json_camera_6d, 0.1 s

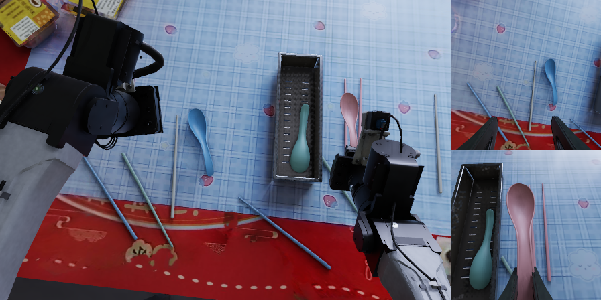R 240 2 691, 9 -49 87, 99 10 -4, 14. L -143 -58 589, 3 -7 100, 99 -10 -4, 58. Camera 754, -1 -30 -95
{"right": {"position": [0.240, 0.002, 0.691], "rotation": [0.066, -0.868, -0.493, 0.994, 0.101, -0.044], "gripper": 0.014}, "left": {"position": [-0.143, -0.058, 0.589], "rotation": [-0.100, -0.993, -0.068, 0.995, -0.098, -0.036], "gripper": 0.058}}

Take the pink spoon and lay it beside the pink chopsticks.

{"right": {"position": [0.310, -0.033, 0.684], "rotation": [0.035, -0.837, -0.545, 0.997, 0.069, -0.042], "gripper": 0.000}, "left": {"position": [-0.222, -0.042, 0.573], "rotation": [-0.055, -0.991, -0.124, 0.998, -0.053, -0.022], "gripper": 0.059}}
